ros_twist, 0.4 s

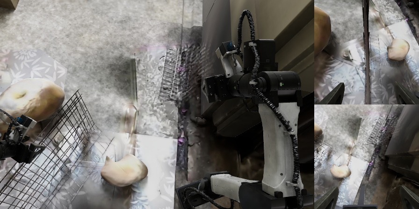R 277 -346 644, 45 -1 -89, 0 -100 1, 94. L 342 243 326, 20 -58 -79, -73 -63 27, 75. Camera 50 28 1273, 31 -26 -91, -31 -94 16

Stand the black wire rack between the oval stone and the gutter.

right_twist: {linear: {x: 0.000, y: 0.000, z: 0.000}, angular: {x: 0.00, y: 0.00, z: 0.00}}
right_gripper: {position: 0.094}
left_twist: {linear: {x: 0.005, y: -0.018, z: -0.023}, angular: {x: 0.00, y: 0.00, z: 0.00}}
left_gripper: {position: 0.075}
